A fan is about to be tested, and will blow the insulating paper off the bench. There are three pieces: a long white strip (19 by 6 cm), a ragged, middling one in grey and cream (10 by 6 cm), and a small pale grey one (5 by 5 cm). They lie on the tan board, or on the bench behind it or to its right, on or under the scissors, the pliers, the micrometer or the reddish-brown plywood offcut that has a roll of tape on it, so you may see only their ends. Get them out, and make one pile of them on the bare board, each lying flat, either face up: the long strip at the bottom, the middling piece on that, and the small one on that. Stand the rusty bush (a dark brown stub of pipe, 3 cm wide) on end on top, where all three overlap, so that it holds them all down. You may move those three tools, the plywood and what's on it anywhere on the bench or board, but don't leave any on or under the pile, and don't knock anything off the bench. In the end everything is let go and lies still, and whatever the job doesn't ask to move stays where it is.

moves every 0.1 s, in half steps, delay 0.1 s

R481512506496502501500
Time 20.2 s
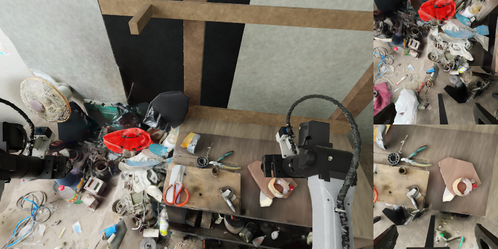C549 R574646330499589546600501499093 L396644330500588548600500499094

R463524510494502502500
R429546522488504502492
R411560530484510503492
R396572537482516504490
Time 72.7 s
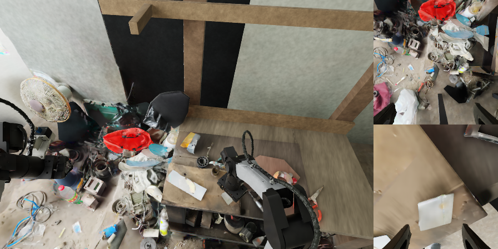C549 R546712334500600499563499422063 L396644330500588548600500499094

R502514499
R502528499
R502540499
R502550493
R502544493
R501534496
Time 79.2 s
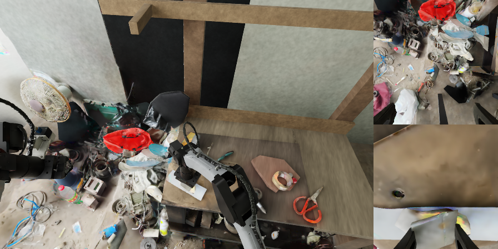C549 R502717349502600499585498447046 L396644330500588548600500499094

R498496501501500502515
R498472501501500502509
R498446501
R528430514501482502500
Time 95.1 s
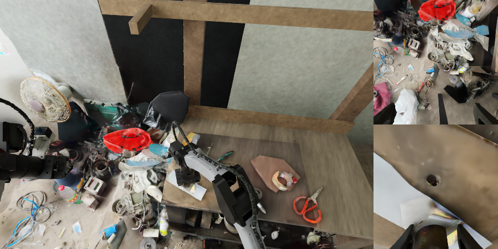C549 R502717349501600499598499517052 L396644330500588548600500499094

R492486496
R493464498
R493440498
R501404496
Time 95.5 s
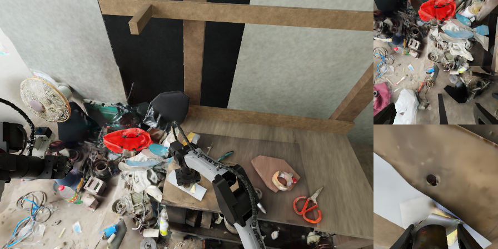C549 R502716349502600499598498517052 L396644330500588548600500499094

R504374494
R535366473
R564364453
R577380447
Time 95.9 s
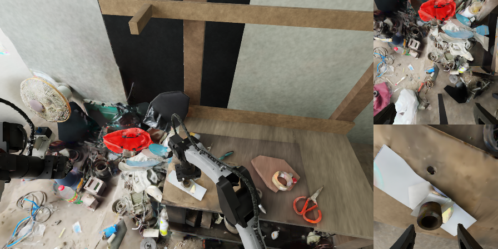C549 R504705348502600499598498517052 L396644330500588548600500499094

R572404450
R542442467
R517470475
R503480484
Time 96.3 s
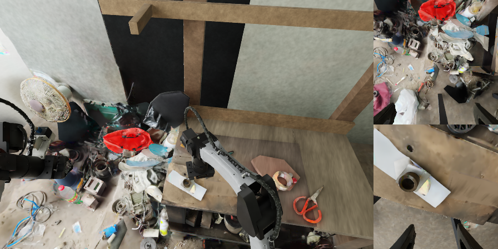C549 R514693343502600500599498516052 L396644330500588548600500499094

R501478489
R499478490
R499476490
R497478492
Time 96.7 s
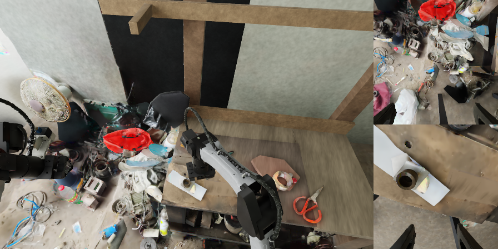C549 R514693343502600499598498517052 L396644330500588548600500499094

R498480494
R496488495
R495496497
R496500499
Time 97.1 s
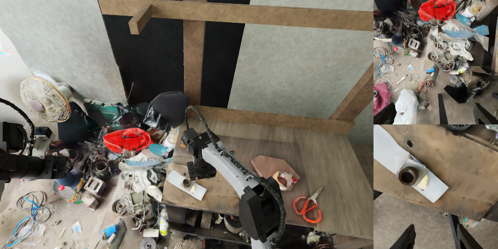C549 R515690342502600501598498518052 L396644330500588548600500499094

hold
hold
hold
hold
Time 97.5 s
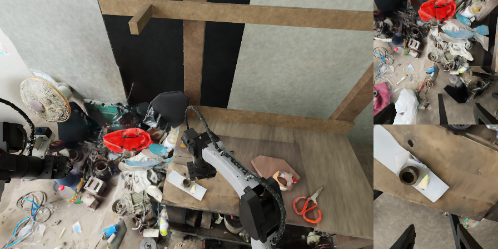C549 R514690342501600500598499518052 L396644330500588548600500499094

hold
hold
hold
hold
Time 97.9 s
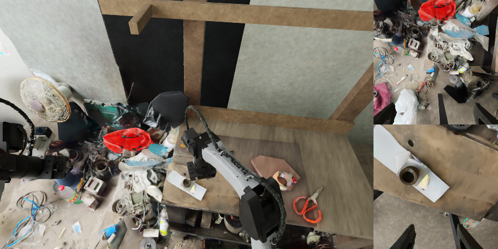C549 R514690342501600500598499518052 L396644330500588548600500499094

hold
hold
hold
hold
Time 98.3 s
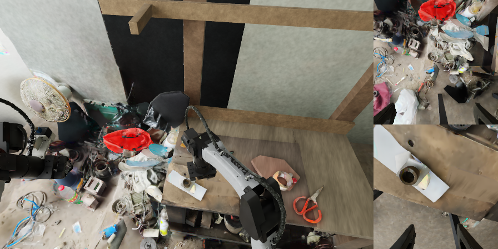C549 R514690342501600500598499518052 L396644330500588548600500499094

done
